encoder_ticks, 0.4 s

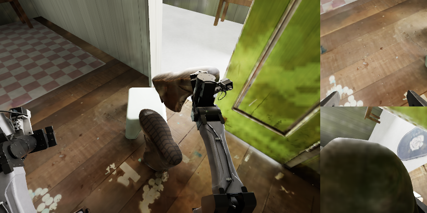R joints 3 88 97 -19 17 71, 482 -252 438, 95 -24 -19, -26 -32 -91, 81. L joints 35 65 94 -72 7 10, 234 373 369, 65 32 -69, 39 -92 -6, 92. Camera -47 -63 859, 67 -1 -75, 0 -100 1
2083,3052,3147,1833,2244,2854,81,2444,2785,3113,1231,2123,2166,92

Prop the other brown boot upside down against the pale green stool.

2189,3145,3232,1940,2383,2895,40,2444,2785,3113,1231,2123,2166,92
